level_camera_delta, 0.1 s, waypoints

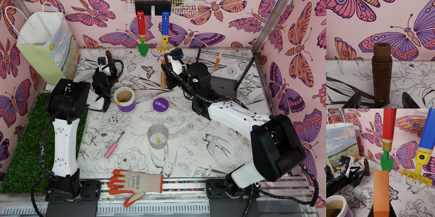R 15 595 508, -62 16 77, 78 2 63, 10. L -258 780 665, -4 9 100, 100 0 4, 51. Camera 849, 1 88 48, 100 -2 0

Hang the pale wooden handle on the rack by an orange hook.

R568510502502523501490 L500501500500500500501
